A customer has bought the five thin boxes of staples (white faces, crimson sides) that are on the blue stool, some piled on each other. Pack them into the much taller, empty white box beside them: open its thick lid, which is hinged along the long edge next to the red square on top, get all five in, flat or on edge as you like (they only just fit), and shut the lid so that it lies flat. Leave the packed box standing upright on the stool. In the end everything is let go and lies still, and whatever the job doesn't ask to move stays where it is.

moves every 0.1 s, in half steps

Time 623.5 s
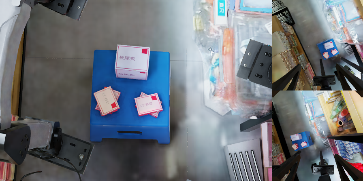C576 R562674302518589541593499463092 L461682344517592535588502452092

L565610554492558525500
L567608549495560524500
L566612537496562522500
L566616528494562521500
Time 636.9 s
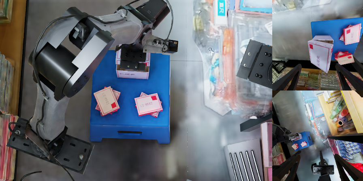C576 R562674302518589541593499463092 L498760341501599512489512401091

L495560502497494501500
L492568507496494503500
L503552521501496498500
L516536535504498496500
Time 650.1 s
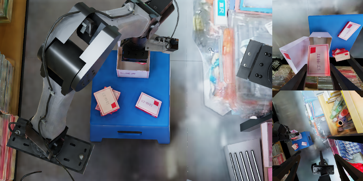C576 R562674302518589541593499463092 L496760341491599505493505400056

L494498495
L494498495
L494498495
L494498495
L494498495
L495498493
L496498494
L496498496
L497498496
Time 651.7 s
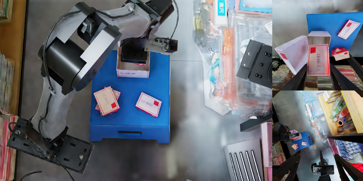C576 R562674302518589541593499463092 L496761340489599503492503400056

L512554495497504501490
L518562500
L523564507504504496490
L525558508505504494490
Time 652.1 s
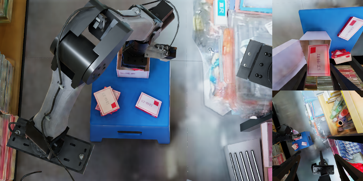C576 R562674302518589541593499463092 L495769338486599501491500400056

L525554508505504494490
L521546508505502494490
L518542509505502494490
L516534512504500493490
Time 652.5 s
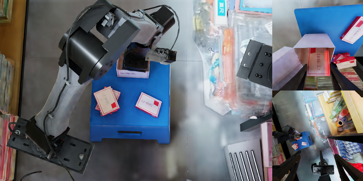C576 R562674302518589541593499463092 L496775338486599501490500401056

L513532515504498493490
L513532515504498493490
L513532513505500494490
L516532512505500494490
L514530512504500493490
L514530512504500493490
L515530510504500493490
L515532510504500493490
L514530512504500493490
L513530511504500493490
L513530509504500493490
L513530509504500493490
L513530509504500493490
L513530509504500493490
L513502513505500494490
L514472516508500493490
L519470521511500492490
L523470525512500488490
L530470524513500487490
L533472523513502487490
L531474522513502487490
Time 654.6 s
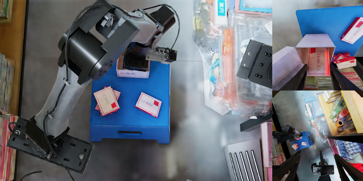C576 R562674302518589541593499463092 L496775339486599502490500401056

L529476523512502488490
L520488519509500491490
L509500513505498494490
L511500514505498494490
L511500514505500494490
L513498513505500494490
L514498512505500494490
L514498512505500494490
L513498513505500494490
L512498512505500494490
L512498512505500494490
L514498512505500494490
L514498512505500494490
L514498512505500494490
L513498513505500494490
L513498513505500494490
L514500516506500492490
L518500518509500491490
L521500521509500491490
L521500521509500491490
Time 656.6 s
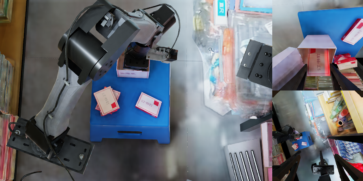C576 R562674302518589541593499463092 L497775340487599503490502401056

L518504518509500491490
L518508518508500493490
L515514514505500494490
L512518512504500496490
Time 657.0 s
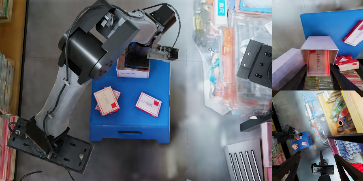C576 R562674302518589541593499463092 L498775340488599504490503401056

L511524510504500496490
L513524511504500496490
L512522512505500494490
L512520512505500494490
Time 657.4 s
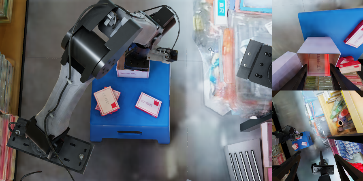C576 R562674302518589541593499463092 L498778340488599504490503401056

L512514512505500494490
L511512510504500496490
L502510501500500500490
L495508493496500503490
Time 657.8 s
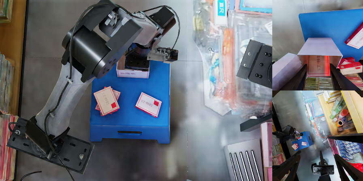C576 R562674302518589541593499463092 L498779341489599505490503401056

L496508496
L496506496
L496506496
L496506496
L497506496
L498506495
L497506496
L499504497
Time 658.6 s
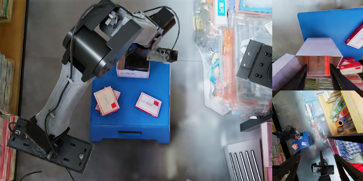C576 R562674302518589541593499463092 L498779340488599504490503401056

L497504496
L499502497
L499504497
L499504497
L499502497
L499502497
L499502497
hold
L498502499
L496504498
L498504499
L499504497
L499504497
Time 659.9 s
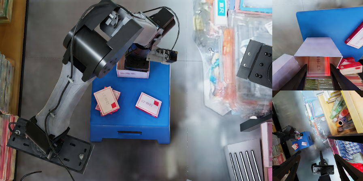C576 R562674302518589541593499463092 L497779340488599504490502401056

L499504497500500500514
L499506497
L499504497
L501502498498500499496
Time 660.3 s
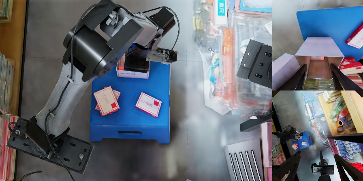C576 R562674302518589541593499463092 L497779340487599504490503401062

L501480498
L501458498
L495444484499504502505
L486430471497508505505
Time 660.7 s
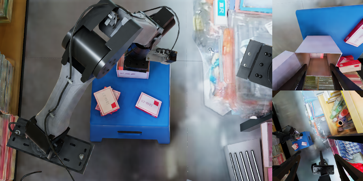C576 R562674302518589541593499463092 L497777340486599504489502401061

L476426454500522509500
L468434439504538515500
L465452427513560518500
L468466430522574518500
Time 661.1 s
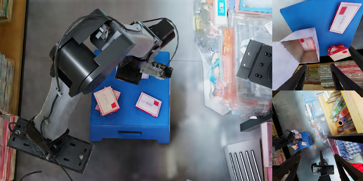C576 R562674302518589541593499463092 L491770327479597507470500405063

L465478431527584518500
L473488442530588515500
L478496445533590514515
L482504446533590514515
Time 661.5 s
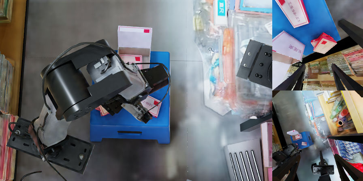C576 R562674302518589541593499463092 L482770312471593522434497425069

L482516455529580514508
L483526462523568512500
L504534487519544503500
L517540497513526495500
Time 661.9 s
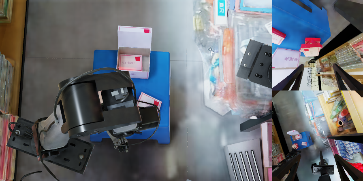C576 R562674302518589541593499463092 L476775301472587540410490458077

L533538510511512487500
L540532513508504484500
L536520513507502486500
L534508512507502486500
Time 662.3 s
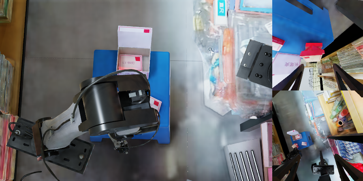C576 R562674302518589541593499463092 L476780301473587542409492459077

L530502511507502486500
L524500510505502489500
L521498508504502491500
L516498508505502494500
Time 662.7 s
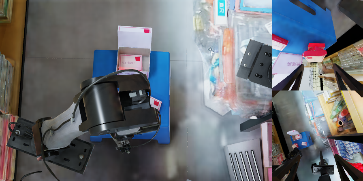C576 R562674302518589541593499463092 L478780301476587543409494460077

L516498508505502494500
L516498508505502494500
L516498508505502494500
L516498508505502494500
L516498508505502494500
L515498505504502493500
L513500504503502495500
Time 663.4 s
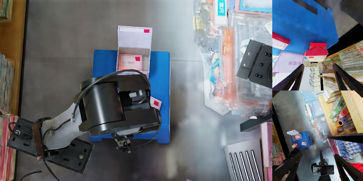C576 R562674302518589541593499463092 L479780302477587544409496460077

L510500503
L506498501
L504498500
L504498500
L504498500
L504498502
L504500502
L504500502
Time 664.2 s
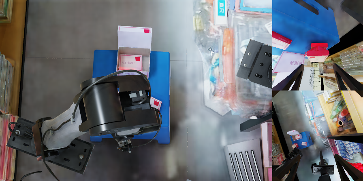C576 R562674302518589541593499463092 L480780302478587545408497460077

hold
hold
hold
L501508503501498498500
L499516506500496496500
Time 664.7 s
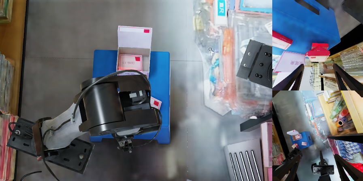C576 R562674302518589541593499463092 L480780302479587545408498461077

L497528505500496496500
L498536504501496494500
L499536502501496494500
L503534504502496492500
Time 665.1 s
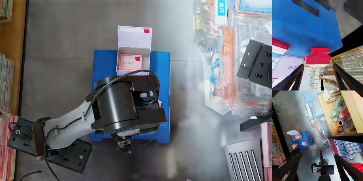C576 R562674302518589541593499463092 L480785302480587545408499461077

L505520503501498494500
L506512501500500496500
L504504500
hold
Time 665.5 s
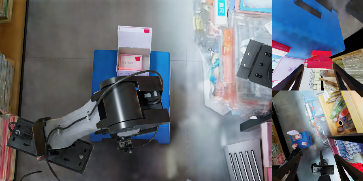C576 R562674302518589541593499463092 L481787302482587545408502461077

hold
L496504498
L496504498
L496504498
L496502500
L496502500
L496502498
L496502498
L496502498
L496502498
L496502498
L498502499500500500465
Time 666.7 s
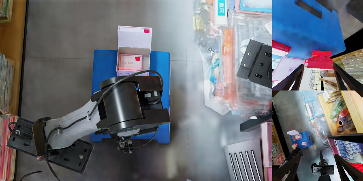C576 R562674302518589541593499463092 L481787302482587545408502461069

L500500500500500500465
L500500500500498500481
L497500501500498500486
L497500501500498500486
L497500501500498500486
L497480501500496500490
L494460504499494502490
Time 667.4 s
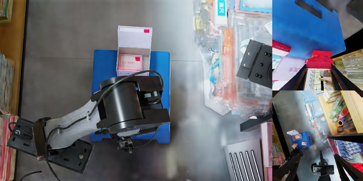C576 R562674302518589541593499463092 L481786303483587546408503461057

L499436502492480494490
L496420498484466488490
L509410518475448479490
L523408534469438473490
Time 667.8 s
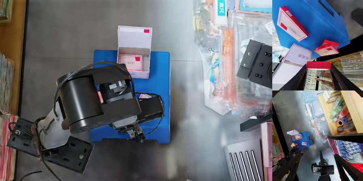C576 R562674302518589541593499463092 L487773308488590541417514446057

L536414554465430471490
L544418560461428470490
L538430559457426470490
L538436554455426469490
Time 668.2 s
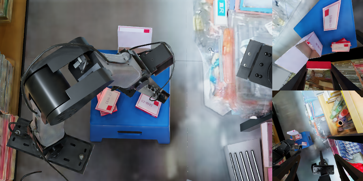C576 R562674302518589541593499463092 L496760326494596528446520419057

L540454549453426470490
L542478545449426472490
L536500531450434475490
L531506518455442478490
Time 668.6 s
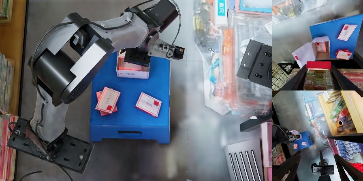C576 R562674302518589541593499463092 L502755340502599513479513403057

L519516498468462484490
L512528488478476491490
L501536480486488497490
L496538485493494501490
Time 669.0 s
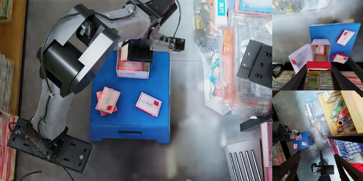C576 R562674302518589541593499463092 L502759341502600505489506401057

L501524489495496497490
L504516493497496496490
L504512496497496496490
L505510494497496496490
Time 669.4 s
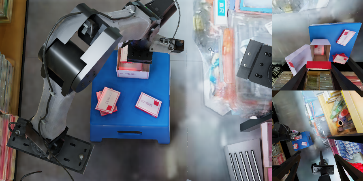C576 R562674302518589541593499463092 L502761341502600505489505401057

L503510495497496496490
L501510494497496496490
L501510494496496496490
L502510492495496497490
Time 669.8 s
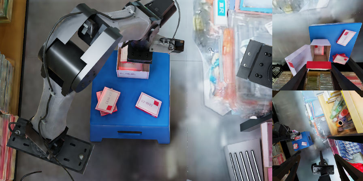C576 R562674302518589541593499463092 L502761341502600505489506401057

L504508493495496497490
L504508493496496496490
L504508493497496496490
L504508493497496496490
L504506493497496496490
L504506493496496496490
L502506492496496496490
L503514490496500500490
L504522487496504503490
L501538485496504504490
L500550487494502504490
L497556492495500502490
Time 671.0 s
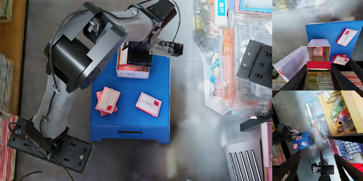C576 R562674302518589541593499463092 L502766339499600503488503401057

L493556496495498502490
L496550500
L498544499
L501538498
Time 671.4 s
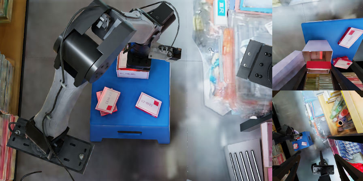C576 R562674302518589541593499463092 L501773339497600501488501401057

L501534498
L499532497
L498532495
L500528496
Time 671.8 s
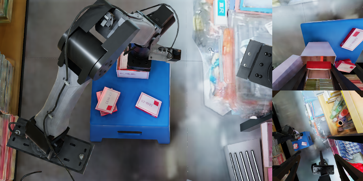C576 R562674302518589541593499463092 L501777339498600502488502401057

L501524498
L501516498
L501510498
L503506499
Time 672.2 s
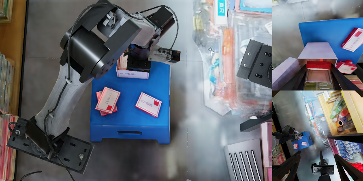C576 R562674302518589541593499463092 L501779339498600502488502401057

L503506499
L503506499
L503506499
L501506498
L501506498
L501506498
L501506498
L501506498
L501506498
L501506498
L500504500498500499514
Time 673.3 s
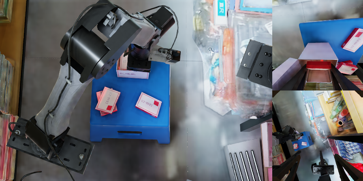C576 R562674302518589541593499463092 L501779339498600502488502401057

L500500500
hold
L498496499500500500496
L497476496
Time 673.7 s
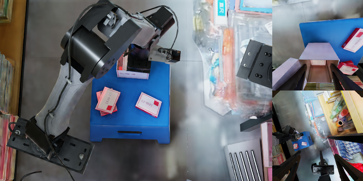C576 R562674302518589541593499463092 L501779340498600503488502401063

L494456495497500501500
L489442472494502504505
L486428453492506507505
L497424420489510504500
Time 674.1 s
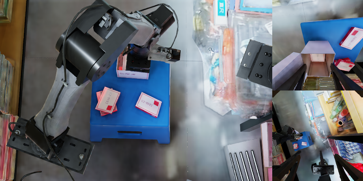C576 R562674302518589541593499463092 L501774338498600502487502401064

L508430390486514502500
L528450367488522496500
L543466360493526492500
L542496367492526489513
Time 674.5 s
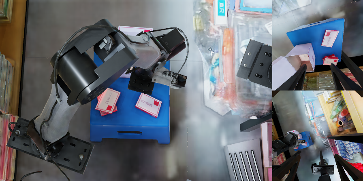C576 R562674302518589541593499463092 L504769319496600500471499404067

L543518383493524487513
L529556419492522489507
L515586443490522493500
L512590472494514495500
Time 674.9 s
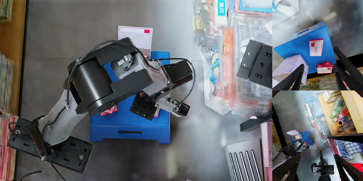C576 R562674302518589541593499463092 L507779306495600498457496410076

L513576491496510494500
L529544510502504487500
L539526520504502487500
L537512516504502488500
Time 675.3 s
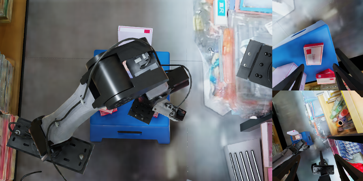C576 R562674302518589541593499463092 L507787306496600498455497411076

L532502512503500490500
L520498505502500492500
L513498502
L511498501
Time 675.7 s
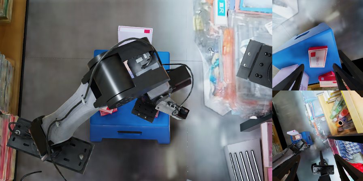C576 R562674302518589541593499463092 L510788307499600500455499411076

L507498499
L505498498
L504498500
L505498498
L504498497
L504498497
L504498497
L504498497
L504498497
L504498497
L504498497
L501508498
L498518499
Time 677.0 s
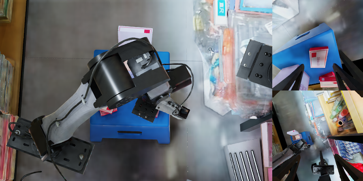C576 R562674302518589541593499463092 L510788308500600500455500411076

L498530499501500498500
L496538498
L496538498
L500532500502500496500
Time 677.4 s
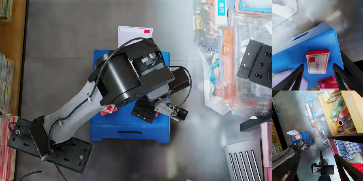C576 R562674302518589541593499463092 L509793307500600500455500411077

L504520502502500496461
L505512503502500496461
L502506501501500498479
L498506499500500500488
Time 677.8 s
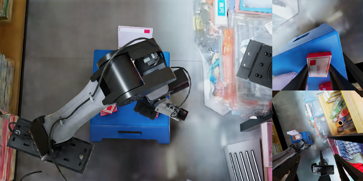C576 R562674302518589541593499463092 L510794308501600501455502411051

L498506499500500500488
L498506499500500500488
L491480496499498502490
L486454493498498504490
L482420496498490504490
L484390501498480504490
L493368528502472501490
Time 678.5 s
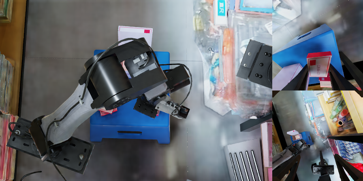C576 R562674302518589541593499463092 L511784308504600502458504410051

L491364549504466502490
L464382572499466506490
L451394590498468508490
L435416604499468511490
